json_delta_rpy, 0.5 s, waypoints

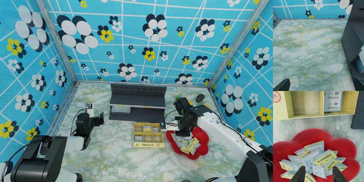R 279 -190 113, 14 7 -99, 99 2 14, 40. L 388 304 82, 92 2 -40, 3 -100 1, 93. Camera -51 45 797, 67 0 -74, 3 -100 3

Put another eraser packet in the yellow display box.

{"right": {"position": {"x": -18.8, "y": -94.3, "z": -13.2}, "rotation": {"roll": 5.7, "pitch": -14.5, "yaw": 6.1}, "grip": 0.69}, "left": {"position": {"x": 0.1, "y": -0.2, "z": 0.2}, "rotation": {"roll": 0.0, "pitch": 0.0, "yaw": -0.1}}}
